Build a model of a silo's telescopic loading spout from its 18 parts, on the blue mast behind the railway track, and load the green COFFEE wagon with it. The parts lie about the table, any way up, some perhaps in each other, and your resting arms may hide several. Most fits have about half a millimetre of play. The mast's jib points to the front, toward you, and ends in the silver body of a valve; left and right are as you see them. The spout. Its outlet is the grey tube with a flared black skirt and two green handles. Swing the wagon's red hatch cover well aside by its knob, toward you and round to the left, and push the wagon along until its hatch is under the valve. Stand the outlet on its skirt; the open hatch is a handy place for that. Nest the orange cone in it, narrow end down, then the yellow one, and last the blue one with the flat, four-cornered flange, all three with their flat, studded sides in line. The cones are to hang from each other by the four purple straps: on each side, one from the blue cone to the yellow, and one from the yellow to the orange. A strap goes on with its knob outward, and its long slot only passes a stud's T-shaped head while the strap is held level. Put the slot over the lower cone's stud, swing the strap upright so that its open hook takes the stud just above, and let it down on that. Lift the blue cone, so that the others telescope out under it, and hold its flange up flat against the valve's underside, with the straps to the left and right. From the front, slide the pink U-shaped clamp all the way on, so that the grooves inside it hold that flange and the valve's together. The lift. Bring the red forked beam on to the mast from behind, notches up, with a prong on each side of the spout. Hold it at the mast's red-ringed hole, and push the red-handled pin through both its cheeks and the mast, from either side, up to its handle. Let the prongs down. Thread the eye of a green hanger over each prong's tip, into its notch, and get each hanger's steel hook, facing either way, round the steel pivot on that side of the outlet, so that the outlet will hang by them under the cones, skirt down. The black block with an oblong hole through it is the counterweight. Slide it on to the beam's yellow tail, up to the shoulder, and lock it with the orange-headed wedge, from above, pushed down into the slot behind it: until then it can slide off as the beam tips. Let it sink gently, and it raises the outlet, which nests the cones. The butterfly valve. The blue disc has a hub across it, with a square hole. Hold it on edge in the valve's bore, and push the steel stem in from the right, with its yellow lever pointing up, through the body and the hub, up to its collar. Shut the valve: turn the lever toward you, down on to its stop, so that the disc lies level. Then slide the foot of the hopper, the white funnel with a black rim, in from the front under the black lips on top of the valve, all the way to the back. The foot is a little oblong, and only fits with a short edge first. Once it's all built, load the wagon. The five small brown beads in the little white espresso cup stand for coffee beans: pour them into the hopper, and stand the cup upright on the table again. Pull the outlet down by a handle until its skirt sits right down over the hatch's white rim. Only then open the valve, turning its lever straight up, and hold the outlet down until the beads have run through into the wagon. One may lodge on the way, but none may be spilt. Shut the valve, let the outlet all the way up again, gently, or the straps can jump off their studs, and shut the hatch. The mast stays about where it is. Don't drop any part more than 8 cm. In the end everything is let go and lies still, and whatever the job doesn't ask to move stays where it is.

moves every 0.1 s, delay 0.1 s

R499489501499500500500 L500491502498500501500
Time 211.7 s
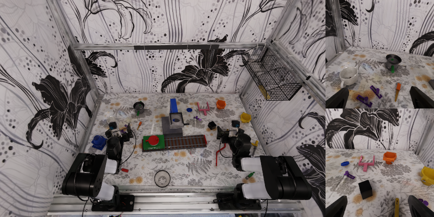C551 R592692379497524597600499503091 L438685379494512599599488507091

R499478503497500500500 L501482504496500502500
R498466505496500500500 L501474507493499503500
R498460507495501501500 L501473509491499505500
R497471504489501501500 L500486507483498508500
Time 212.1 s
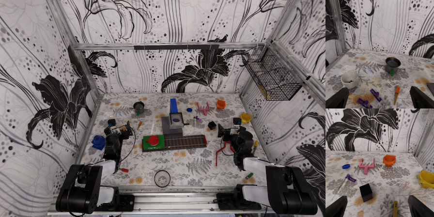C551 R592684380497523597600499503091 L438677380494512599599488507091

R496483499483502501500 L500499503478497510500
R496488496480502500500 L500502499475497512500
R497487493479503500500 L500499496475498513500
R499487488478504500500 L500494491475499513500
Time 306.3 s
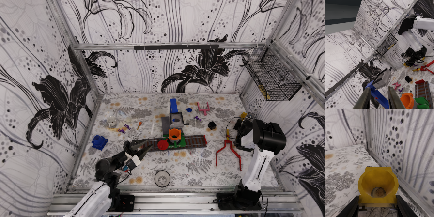C551 R636710404547527584587500451053 L486646331587470539548570447027

R500472499
R500491498
R500498498
R500494499
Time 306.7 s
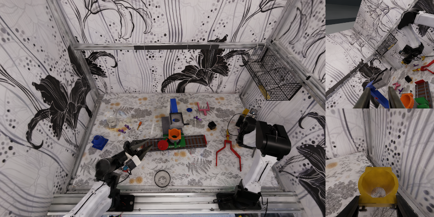C551 R636703405547526584587500451053 L486646331587470539548570447027

R500492500
R500491500
R501490500
R501491500
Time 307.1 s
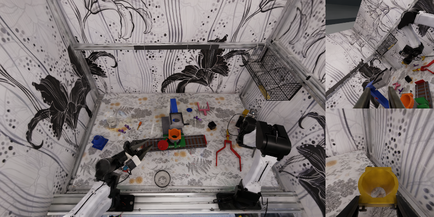C551 R636703404547527584587500451053 L486646331587470539548570447027

R500494500
hold
hold
hold
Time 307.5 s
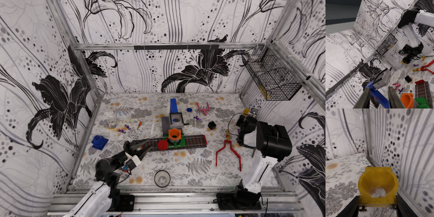C551 R636701404547525584587500451053 L486646331587470539548570447027

R489494491499495501490 L504507503498502505500
R479487483498490503490 L509514506496503509500
R470482477497487504490 L512520509494505513500
R466485475497484504490 L514521509494507515509
R463495474495483505490 L515522507493509515509
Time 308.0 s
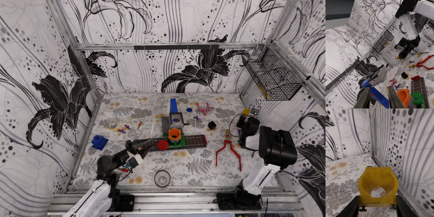C551 R631694399540525588591503458053 L488650334590478538542571443029

R461506471493482506490 L515523506493509515505
R470512480493487505490 L511517503495507511500
R469510481494486504490 L510517500496509511506
R465510481494485504490 L511517499495510511506
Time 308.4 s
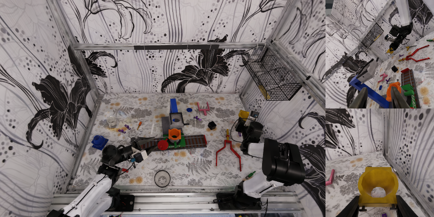C551 R622690391527527592595506471053 L491656337593492535530571436036

R458509475494482504490 L513517499494512512500
R453506475496480504490 L513518499493513512507
R451507476496479503490 L512519497492515512507
R452509477495479503490 L511519495492515511500
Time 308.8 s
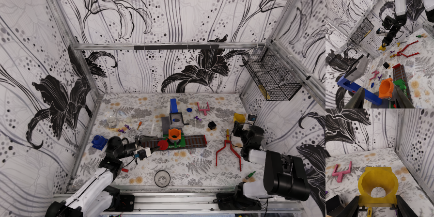C551 R612689384512529595598509485053 L494661339596505528517568429045

R451510477495479503490 L511517493491516510506
R452510477495479502490 L511516492490516509506
R454511478495480502490 L510514492490516508500
R454512477495479502490 L510514491488516507507
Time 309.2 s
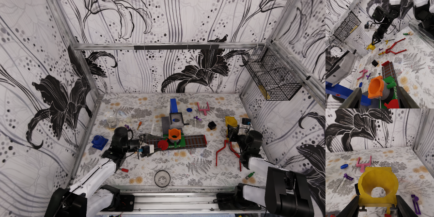C551 R598687377492528596599511504053 L497666341597518516502562421052

R453511476496479502490 L509513489487517506507
R456512477496480501490 L508511489487516505500
R456511477496479501490 L507509489485515504506
R456510476496479500490 L507508488483515503506
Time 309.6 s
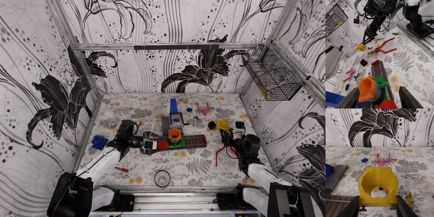C551 R586687371474527593596513523053 L500671342596527503489552415060

R460510477497481500490 L506506487484513502500
R459509475497480500490 L505505487482512501506
R459509475497479500490 L504504486480512500506
R462509477497481499490 L504501488481511499500
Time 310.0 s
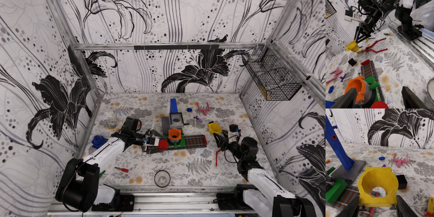C551 R574685365457525587590513541053 L501674343595531491479538410068

R461508475497480499490 L504499488479510498500
R461508473497480498490 L503497488478508498500
R465508475497482498490 L503495489480507497500
R465508474497481498490 L503494489478506496500
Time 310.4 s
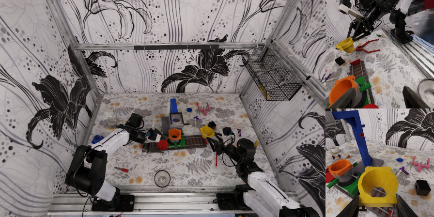C551 R562683358441523577581511558053 L502677343593532480473521406070

R464508473497480497490 L504493489477506496500
R467507475497482497490 L504491490478505496500
R466504473499482497490 L503490490484504495500
R466500473500481497490 L502489489489502494500
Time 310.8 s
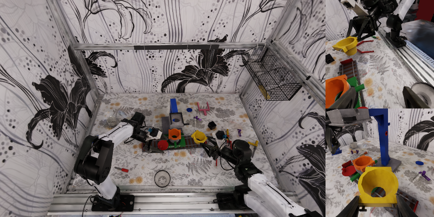C551 R552683351428524565569510572053 L503678343591530472469506405070

R468499476500483497490 L502489491492502494500
R467497476500483496490 L503489493493501494500
R466493477501483496490 L503490493493501495500
R467490478503483496490 L503491496495501495500
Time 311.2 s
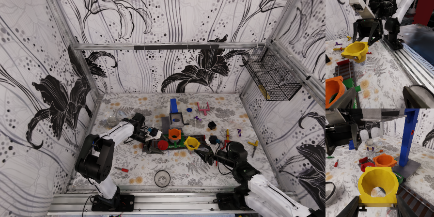C551 R541683342418525551554508584053 L503678342592527470468502405070

R479494488502490497490 L502494496496501497500
R483498491501492496490 L501496498497501498500
R483500492500494496490
R481497491501493496490
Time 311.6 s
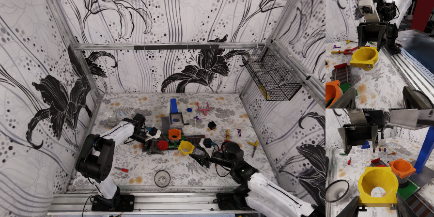C551 R534680337412526540543505590053 L503676340592522468468499405070

R483496493502494497490
R487497496502496497490
R489498497501497497490
R489497497501497497490
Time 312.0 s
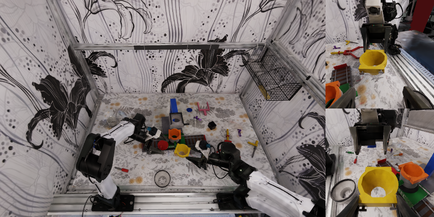C551 R530680333410527534536503593053 L503675340592522468467499405070

R489497498501497498490
R490498498501497498490
R490499498501497498490
R492497499501498498490
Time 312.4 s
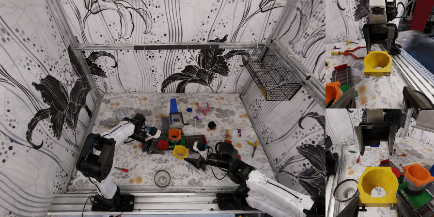C551 R527680332409528532534502594053 L503675340592522468467499406070

R494496501
R496496502
R496498502
R496498502
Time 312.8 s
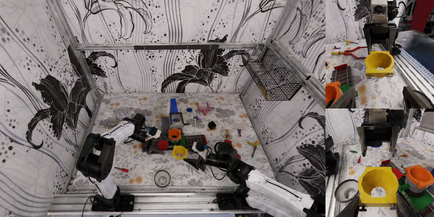C551 R526679331409528531533502595053 L503675340592522468467499406070

R496498502
R497498501
hold
hold
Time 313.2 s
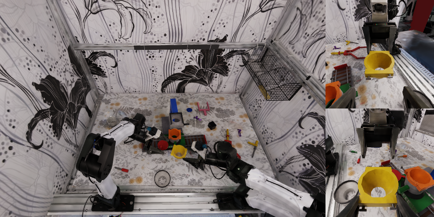C551 R526679332409529531532501595053 L503675340592522468467499406070

hold
hold
hold
hold
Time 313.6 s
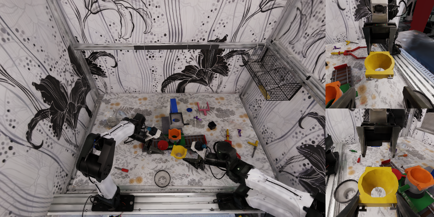C551 R526679332409529531532501595053 L503675340592522468467499406070

L503502499
L507503498
L510504497
L510505495
L510502496
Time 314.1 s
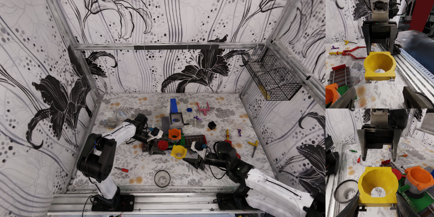C551 R526679332409529531532501595053 L506677340592522467466498406070

L510499497502500500500
L510499498
L509499498
L506500498
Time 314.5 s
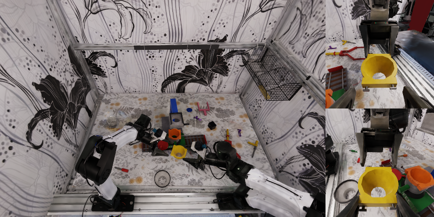C551 R526679332409529531532501595053 L509678338591522465465497406070

L505499498503499499500
L506498498503499499500
L505498497503499499500
L504497498503499499500
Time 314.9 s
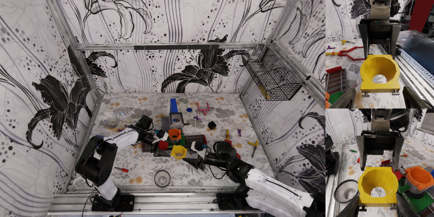C551 R526679332409529531532501595053 L512679338591522465465496406070

L502497499503498499500
L501497499503498499500
L500497498
L499496499503499499500
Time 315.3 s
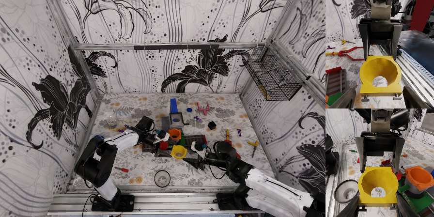C551 R526679332409529531532501595053 L513679338591523466466496406070

L499496499
L498497498
L499497498
hold
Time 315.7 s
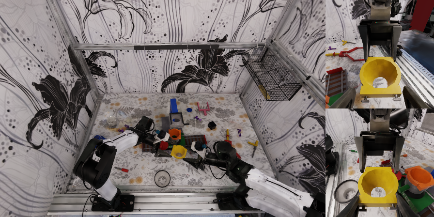C551 R526679332409529531532501595053 L513678337592523467466498406070

hold
hold
hold
hold
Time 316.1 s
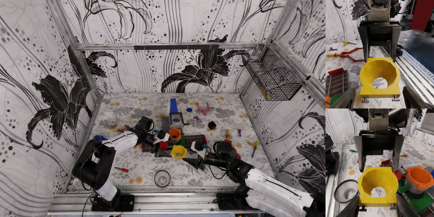C551 R526679332409529531532501595053 L513678337592523467467499406070

L499501500
hold
L499501500
L500502499499500500500
L500502499
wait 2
L500500501499501499500
L500500501499501499482
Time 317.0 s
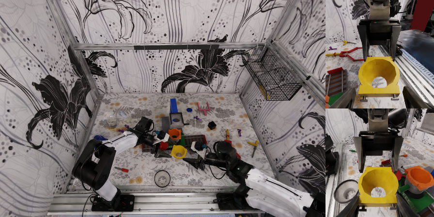C551 R526679332409529531532501595053 L512679337592523467467499406070

L500500500499501499482
L500500500499501499490
hold
hold
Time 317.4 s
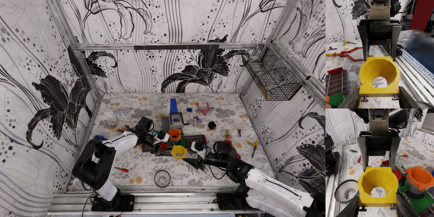C551 R525679331409529530532501595053 L512679337592523467467499406054

hold
L500499500499501499460
L500499499499500499460
L500499499499500499460
